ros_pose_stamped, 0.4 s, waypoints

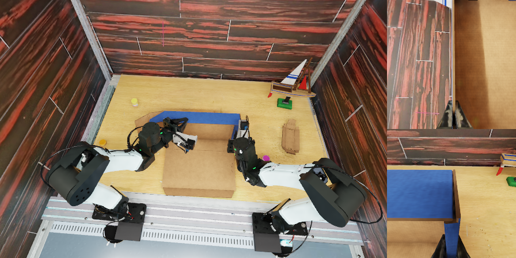R 328 -146 128, 95 4 -32, 4 -100 1, 10. L 333 78 191, 78 -62 -10, -13 0 -99, 2. Camera -159 16 883, 55 3 -84, 7 -100 1
right_pose: {position: {x: 0.3280, y: -0.1456, z: 0.1282}, orientation: {x: -0.813, y: -0.020, z: -0.581, w: 0.009}}
right_gripper: {position: 0.0103}
left_pose: {position: {x: 0.3335, y: 0.0778, z: 0.1908}, orientation: {x: -0.350, y: 0.654, z: -0.616, w: 0.266}}
left_gripper: {position: 0.0024}

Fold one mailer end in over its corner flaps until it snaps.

right_pose: {position: {x: 0.3335, y: -0.1511, z: 0.1328}, orientation: {x: -0.809, y: -0.006, z: -0.588, w: -0.005}}
right_gripper: {position: 0.0000}
left_pose: {position: {x: 0.3256, y: 0.0757, z: 0.1621}, orientation: {x: -0.361, y: 0.690, z: -0.582, w: 0.235}}
left_gripper: {position: 0.0000}
